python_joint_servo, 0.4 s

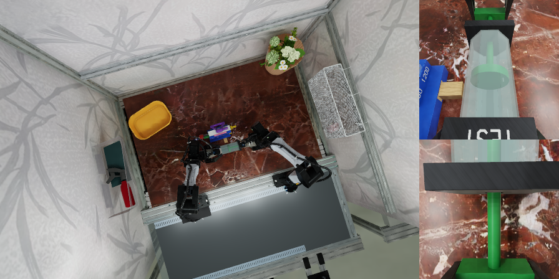R joints 24 98 56 -40 -17 -64, 266 -134 39, 0 33 -94, 100 -1 0, 56. L joints -19 103 42 -1 55 57, 269 69 54, -1 -86 -51, -100 1 0, 64. Camera 285 116 1378, 5 -1 -100, -27 -96 0
right.servo_j([0.414, 1.710, 0.977, -0.691, -0.303, -1.124])
right.gripper.move(0.056)
left.servo_j([-0.326, 1.799, 0.733, -0.019, 0.967, 0.997])
left.gripper.move(0.064)

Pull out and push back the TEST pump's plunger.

right.servo_j([0.249, 1.653, 0.934, -0.771, -0.266, -1.299])
right.gripper.move(0.044)
left.servo_j([-0.319, 1.793, 0.722, -0.017, 0.975, 1.005])
left.gripper.move(0.052)
